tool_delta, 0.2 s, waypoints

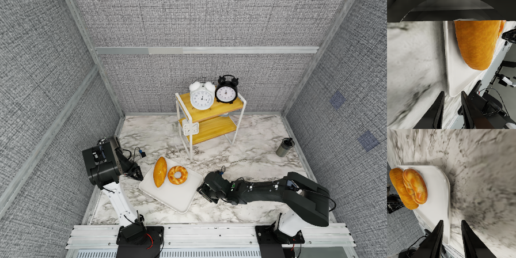R 36 853 303, -56 78 28, 69 62 -36, 32. L -282 845 369, 57 75 -33, 67 -66 -35, 31. Camera 880, 0 77 64, 100 0 0

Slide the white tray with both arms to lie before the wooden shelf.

R504492500503501501501 L505495501502502501501
